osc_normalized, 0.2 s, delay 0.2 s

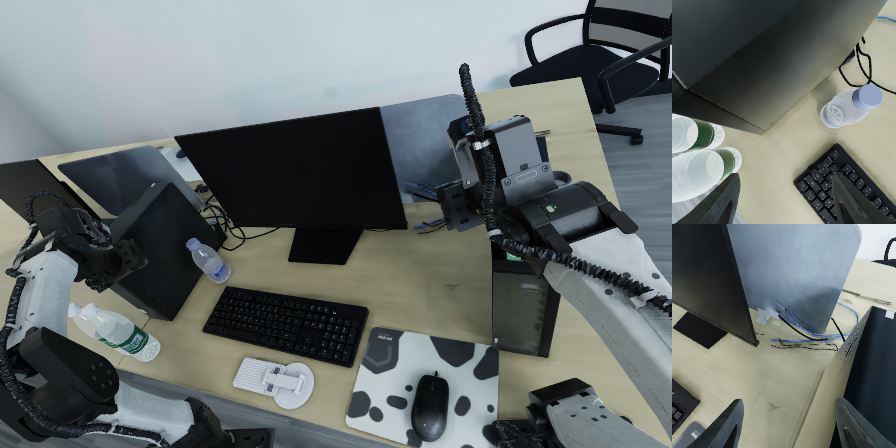R 290 -239 307, 83 20 -51, 24 -97 0, 66. L 319 509 253, 52 33 -79, 54 -84 -1, 65. Camera -148 -180 710, 70 26 -67, 5 -95 -32

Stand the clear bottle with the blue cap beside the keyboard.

[0.000, 0.000, 0.000, 0.000, 0.000, 0.000, -0.41, 0.138, -0.155, -0.004, 0.011, -0.011, -0.073, -0.40]
